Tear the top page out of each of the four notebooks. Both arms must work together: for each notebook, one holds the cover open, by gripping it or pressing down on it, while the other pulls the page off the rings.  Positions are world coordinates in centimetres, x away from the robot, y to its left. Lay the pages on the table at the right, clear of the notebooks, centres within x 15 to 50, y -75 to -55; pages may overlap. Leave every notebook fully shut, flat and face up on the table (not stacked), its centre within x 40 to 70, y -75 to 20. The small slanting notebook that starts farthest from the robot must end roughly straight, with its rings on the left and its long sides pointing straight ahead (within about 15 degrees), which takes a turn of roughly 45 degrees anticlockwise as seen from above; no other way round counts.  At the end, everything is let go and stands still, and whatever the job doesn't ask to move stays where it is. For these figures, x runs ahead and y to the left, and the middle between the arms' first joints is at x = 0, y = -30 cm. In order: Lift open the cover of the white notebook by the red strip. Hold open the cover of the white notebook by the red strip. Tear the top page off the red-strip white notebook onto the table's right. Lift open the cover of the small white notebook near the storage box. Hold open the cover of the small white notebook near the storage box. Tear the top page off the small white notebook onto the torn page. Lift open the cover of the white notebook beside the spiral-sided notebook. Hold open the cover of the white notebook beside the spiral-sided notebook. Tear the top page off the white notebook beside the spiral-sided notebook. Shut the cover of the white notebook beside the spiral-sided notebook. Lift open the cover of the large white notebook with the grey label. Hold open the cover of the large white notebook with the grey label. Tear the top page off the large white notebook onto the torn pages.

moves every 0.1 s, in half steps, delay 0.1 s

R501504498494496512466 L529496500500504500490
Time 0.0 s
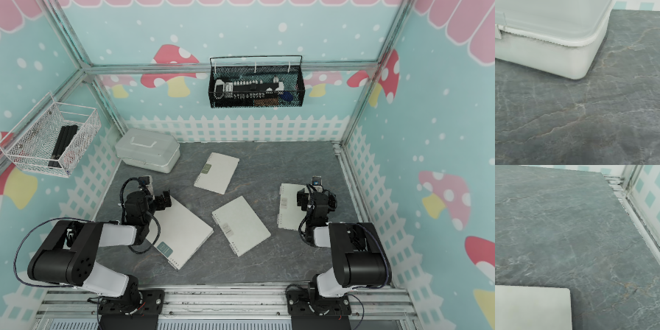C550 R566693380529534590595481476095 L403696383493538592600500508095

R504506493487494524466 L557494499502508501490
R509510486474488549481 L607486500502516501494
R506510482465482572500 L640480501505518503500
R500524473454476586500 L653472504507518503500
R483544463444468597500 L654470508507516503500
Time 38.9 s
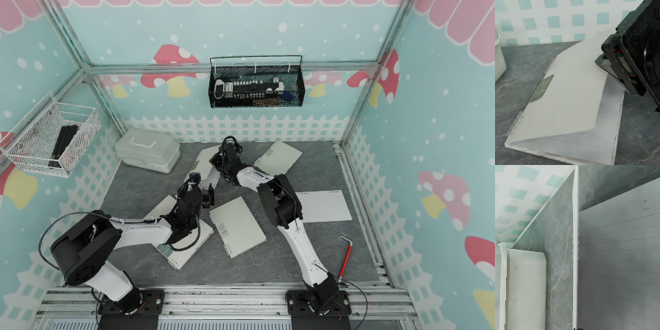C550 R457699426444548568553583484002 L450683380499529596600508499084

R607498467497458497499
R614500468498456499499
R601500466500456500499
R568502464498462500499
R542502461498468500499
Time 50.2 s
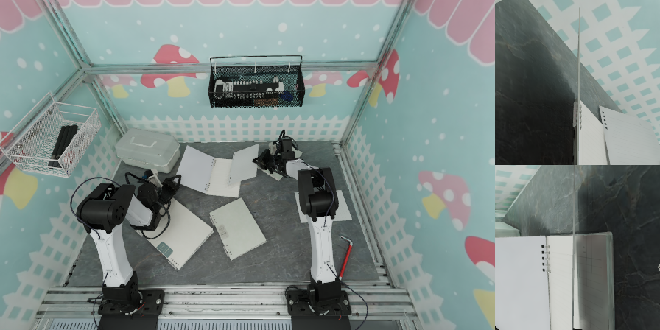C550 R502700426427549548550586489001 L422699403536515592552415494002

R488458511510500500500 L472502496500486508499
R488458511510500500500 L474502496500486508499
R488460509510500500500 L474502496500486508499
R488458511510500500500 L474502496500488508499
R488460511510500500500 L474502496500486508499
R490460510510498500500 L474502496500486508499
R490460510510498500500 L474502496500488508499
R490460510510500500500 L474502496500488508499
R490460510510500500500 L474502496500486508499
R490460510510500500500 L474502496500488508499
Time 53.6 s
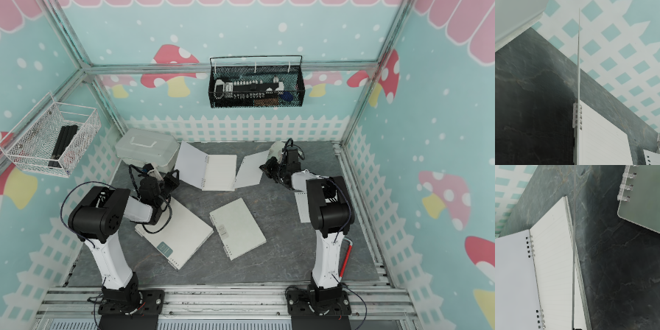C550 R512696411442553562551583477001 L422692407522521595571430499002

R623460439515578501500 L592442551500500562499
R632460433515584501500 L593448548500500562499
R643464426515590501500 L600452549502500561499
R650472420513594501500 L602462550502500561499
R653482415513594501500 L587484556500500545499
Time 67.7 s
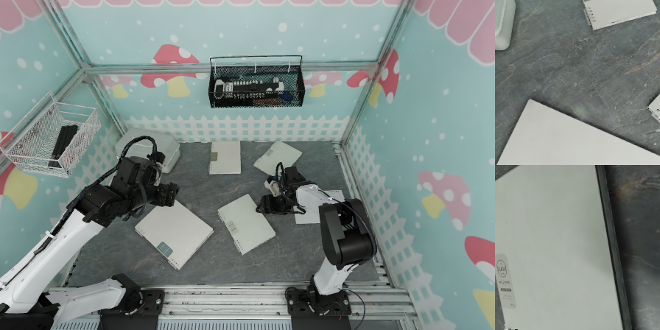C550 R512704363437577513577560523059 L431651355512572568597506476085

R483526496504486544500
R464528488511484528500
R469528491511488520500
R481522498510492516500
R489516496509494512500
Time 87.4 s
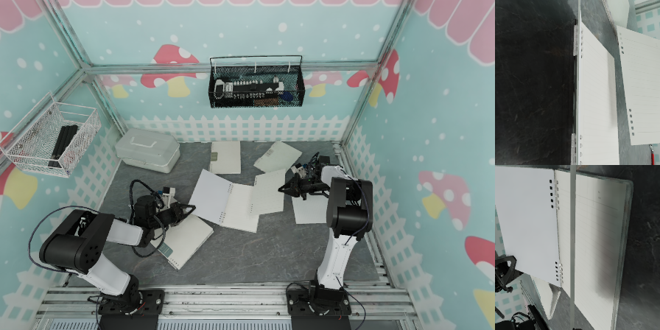C550 R528695380416551516550586486001 L444701365575536556548413491002

R578464480503564497500 L511484493502494508499
R595454484507578496500 L524472480504492518499
R601456493511586493500 L540464468503492522499
R604466497509588494500 L551460462502488526499
R608474496507590496500 L553462463503484530499
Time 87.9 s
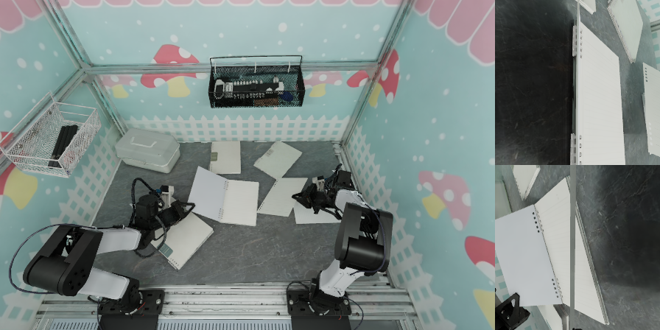C550 R542692371430554546542584465001 L445697365564542564559419494002

R614480496507592496500 L555466471499478531499
R618482493507594496500 L555464479499474531499
R617486490509594496500 L557464487499470531499
R620488487509596496500 L555464489499466533499
R614500486509588496500 L554468496499466533499
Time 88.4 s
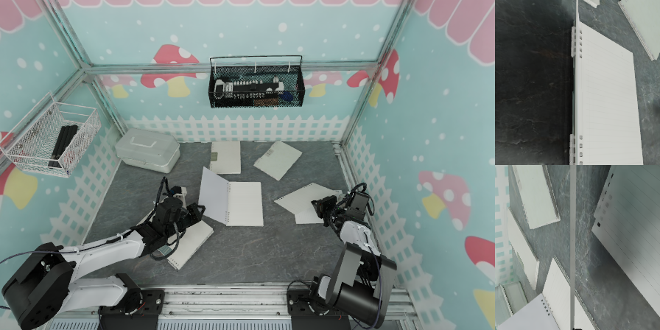C550 R561693365465556575520583447001 L457690359545555571577436501002

R606510488509582496500 L553476498497464531499
R577518497511558495500 L549486499495466530499
R552520504511538495500 L547488497494468528499
R538508512515522493500 L545492498493470524499
R529508510513516495500 L544494496493470522499
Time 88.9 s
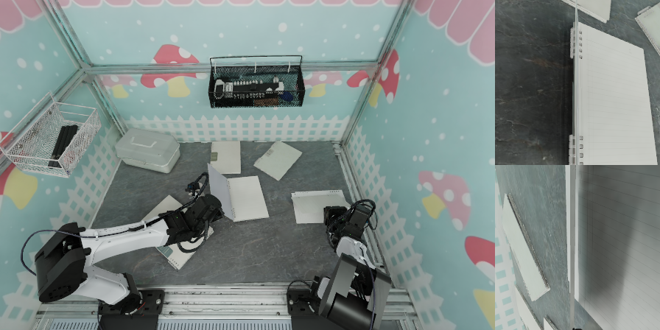C550 R573699362493557582501582443001 L469685360518563576587454517002

R521508501514512497514 L544502494493468516499
R518510498514512499509 L545506490494464510499
R514502499508510498527 L538512487495466505499
R512482509507508496519 L532512488497468503499
R515478511499506494527 L522512487498474500499
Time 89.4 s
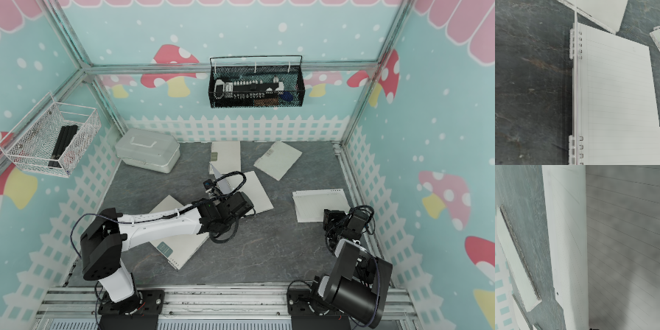C550 R575705361496557582499582443024 L478683361497565576586463535002

R516488507490506494516 L516512488498480500499
R515502493484506493509 L509512486498486500499
R511522475480504492500 L509512486498492500499
R507524459482504494500 L509516486
R508516453488502493500 L509522488
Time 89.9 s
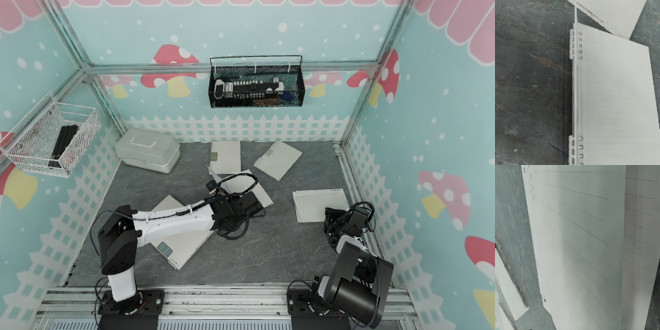C550 R575707359497565576498576435045 L480683361489566575581462545002

R509496449496502493500 L511530487496502501499
R507488443499502494500 L511538487
R503488458 L511538487
R497496476 L511536487
R491506488 L512530489
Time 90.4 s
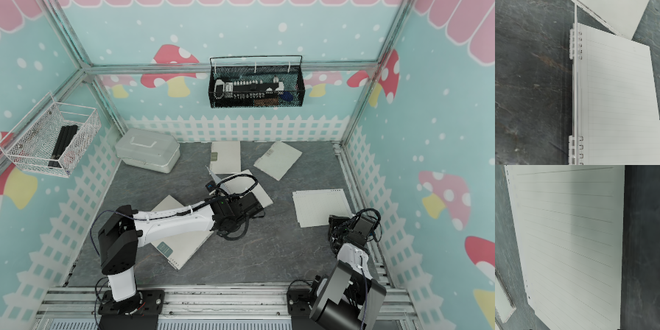C550 R578706351501567574499574433045 L479684361488566574580462546002

R494504493 L513528487
R497502497 L513528487
L511528487
L511528487
L511528487
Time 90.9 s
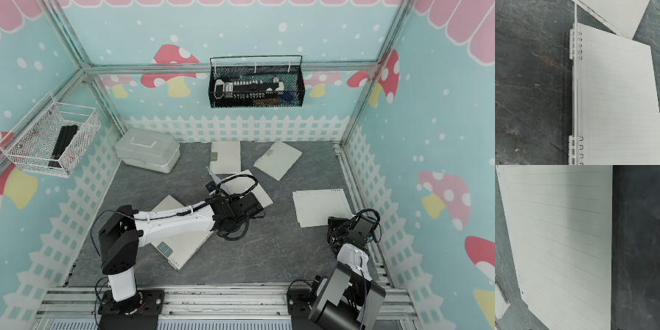C550 R577706350500569573499573431045 L479684361488566574581462546002

L511528487
R502496500 L511528487
R503492503505500497500 L511524487
R505490505507500496500 L512516489
R505490505505500497500 L508508492
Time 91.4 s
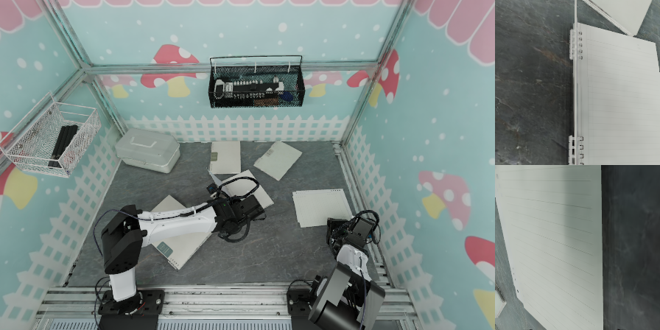C550 R576707349499569572498572431045 L480687361488566574581463546002

R505490505505500497500 L505504495
R505490505505500497500 L505502495
R505490505505500497500 L505502495
R505490505505500497500 L505502495
R505490505505500497500 L505502495
R505490505505500495500 L505504495
R505490505505502495500 L505502495
R505490505505502497500 L505502495
R507492504 L503502495
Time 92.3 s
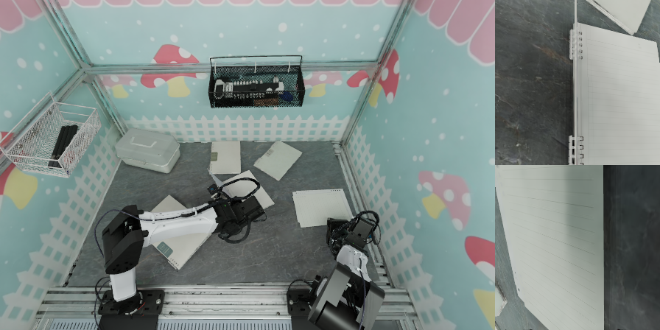C550 R576707349499568573499573432045 L480687360488566574581463546002

R507492504 L503502495
R505492505 L503502495
R505492505 L503502495
R505492505 L503502495498502500529
R505492505 L503504497498502500529
R505492505 L501502498498502500521
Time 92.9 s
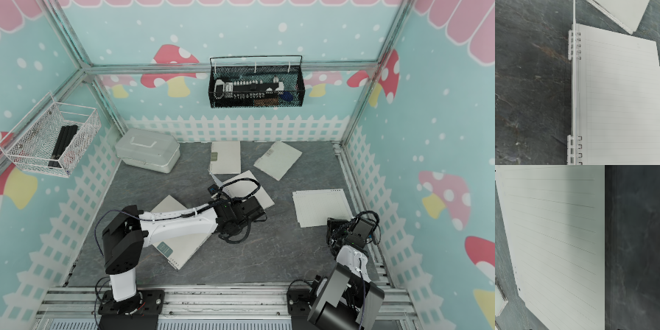C550 R576707349499568573499573432045 L481687360489566574581463545019

R505494505
R505496503 L498504499
R502498501 L498504499
L498504499
L494504508496502501530
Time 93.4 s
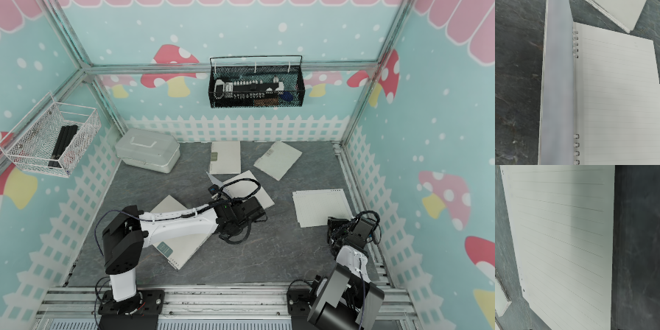C550 R576706350500567574500574433045 L481687360489566574581462545030

L492502518496502501530
L504490534500500498532
L517478547501498496517
L548470559506498490509
L574468563507500486500
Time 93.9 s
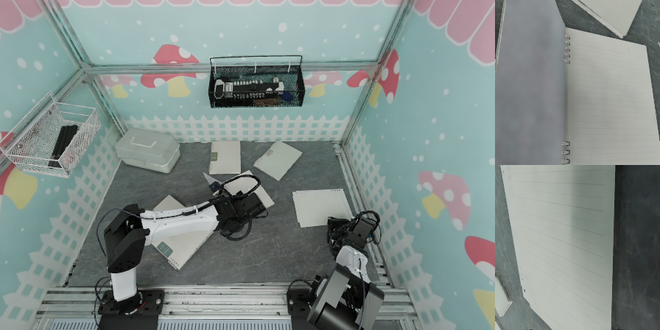C550 R577706350500567574500574433045 L483685364490565576580460545075

L583478559507502484500
L583486557509502484500
L579494556508502482500
L577500556508500482500
L579506558510500479500
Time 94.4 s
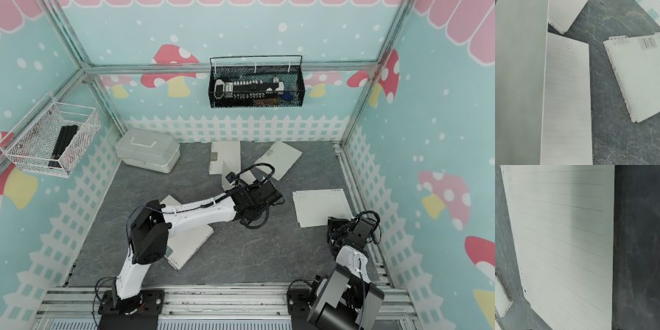C550 R577706350500567574499574433045 L500682374497560580575449542075

L582510561510500479500
R476488503501488498515 L563480551507500486500
R450476507501478498515 L547444543504500491500
R405458514505458497509 L494440510499504502510
R370448516506444499500 L448456479494506512510
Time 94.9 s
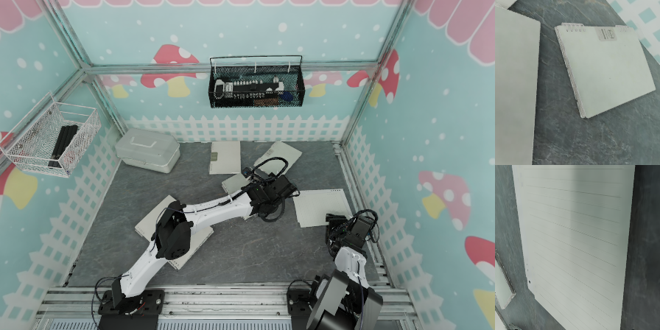C550 R570703351495565576506576436060 L516678383505555584568437537079

R350444518506434499500 L404486450487508525506
R342446520506430499500 L393472438489510525500
R340456518506430499500 L387448428490514521500
R340462518508430498500 L379442421490516521500
R340466520510430498500 L370446409489518525500
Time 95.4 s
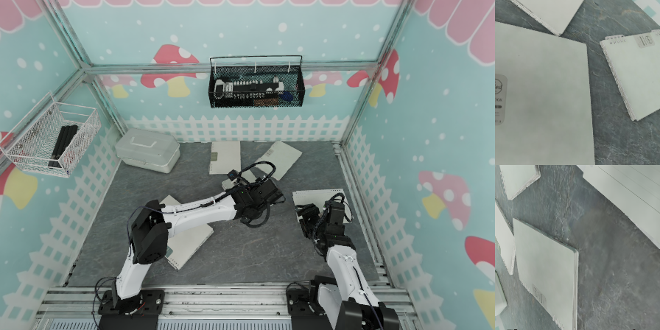C550 R538695355460562568535579449060 L494679370496561579580455539084

R340460529516428496500 L370458401486518530500
R337458533522426497500 L367470395485520532500
R334458536524424499500 L361476395483520535500
R331466535525424500500 L353480394482518539500
R329470533525422500500 L353478394482518539500
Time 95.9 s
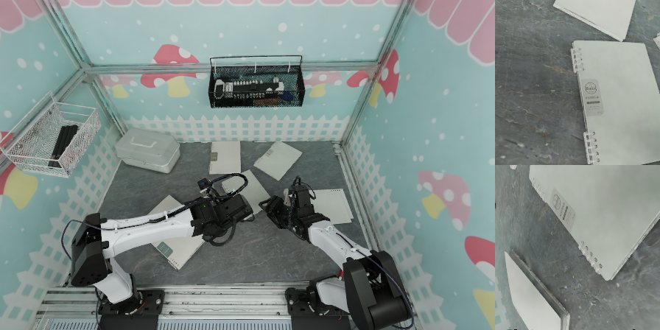C550 R508692358436561547554579471060 L471673352493565575590471533084

R330478529525420502500 L351482395481518541500
R331484525523420503500 L344486392481516543500
R342494518521422503500 L352490403483514541500
R350504510519424502500 L360492411484512539500
R370514499514430499500 L384494432487506534500
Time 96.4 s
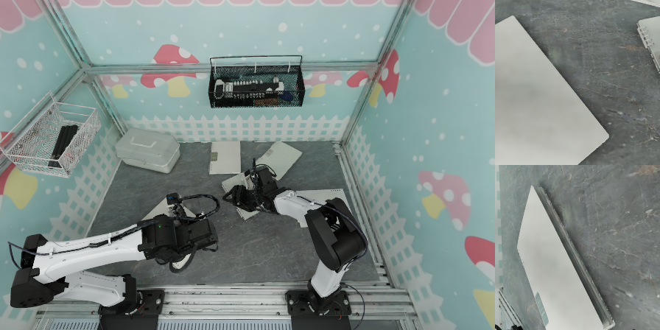C550 R474691366420557519559580509060 L447669333489569571597492523084

R386522494510436498500 L403496446488502529500
R399528488505442497500 L431498467490498521500
R407534487503444497500 L450502481493498516500
R418540484501448496500 L466502487494498510500
R426544482501452496500 L473502492496498507500
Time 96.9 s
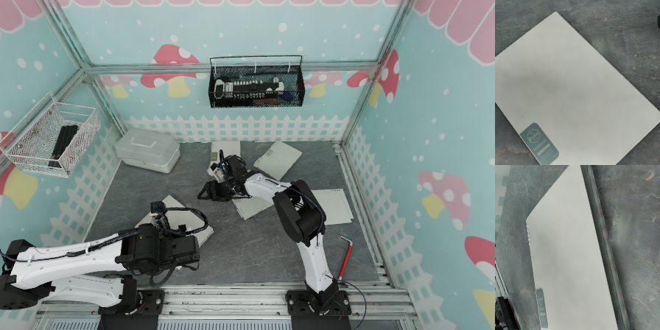C550 R450693370418557496552578536060 L435668325483570569598504520084

R438550479499456496500 L478500493495498505500
R444552478497458497500 L480500492
R463572472495470495500 L480500492
R482588465493480496500 L480500492
R500588463491486496500 L482500492
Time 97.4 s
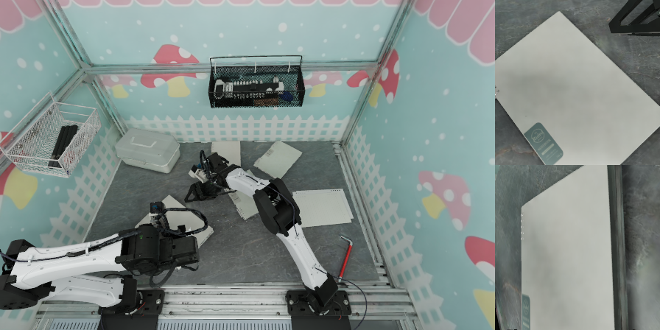C550 R437703370422559480544575549060 L435668325482570569598505520084

R502582471492490500500 L482500492
R505576476495492503500 L484500493
R511572475497492503500 L486500493
R513570475497492503500 L487500495
R518578473496494501500 L488500494
